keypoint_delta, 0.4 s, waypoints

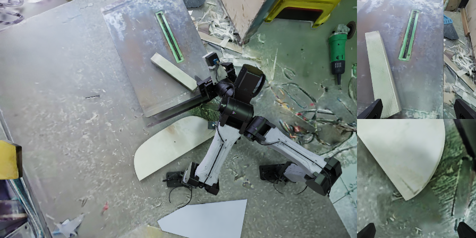R 205 959 54, -32 95 2, 6 0 100, 95. L 104 712 231, -40 61 68, 85 -3 53, 85. Camera 1072, 0 100 10, 100 0 0

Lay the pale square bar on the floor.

R488499500501497492486498493 L479522509453508490476500446
